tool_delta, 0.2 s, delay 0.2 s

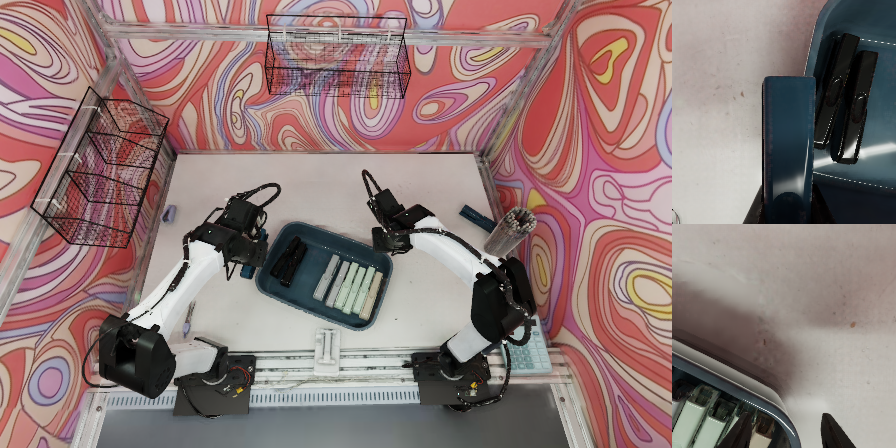R 169 871 471, 1 95 32, 100 -4 8, 41. L -193 841 416, 9 94 34, 98 -1 -22, 25. Camera 980, 2 85 52, 100 -3 0

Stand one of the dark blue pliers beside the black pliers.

R500550496510499481501 L507519498501502503484
